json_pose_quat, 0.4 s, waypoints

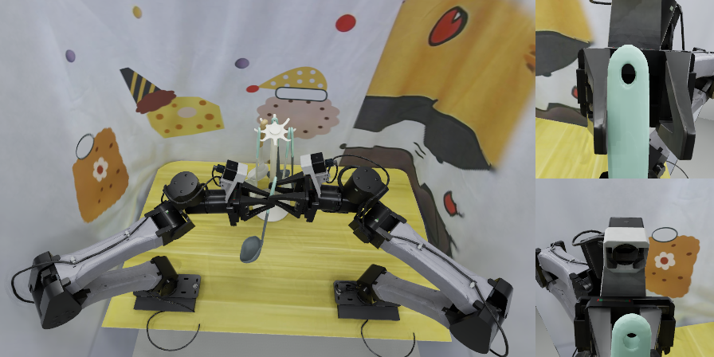R 134 -9 401, 2 100 8, 98 0 -22, 34. L 131 2 365, 2 -100 7, -97 -1 25, 19. Camera -165 0 926, 54 1 -84, 4 -100 1
{"right": {"position": [0.134, -0.009, 0.401], "rotation": [0.569, -0.533, -0.417, -0.467], "gripper": 0.034}, "left": {"position": [0.131, 0.002, 0.365], "rotation": [0.574, 0.543, -0.410, 0.456], "gripper": 0.019}}

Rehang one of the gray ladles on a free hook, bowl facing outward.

{"right": {"position": [0.136, -0.054, 0.393], "rotation": [0.559, -0.536, -0.412, -0.480], "gripper": 0.020}, "left": {"position": [0.133, 0.009, 0.367], "rotation": [0.556, 0.549, -0.398, 0.481], "gripper": 0.006}}
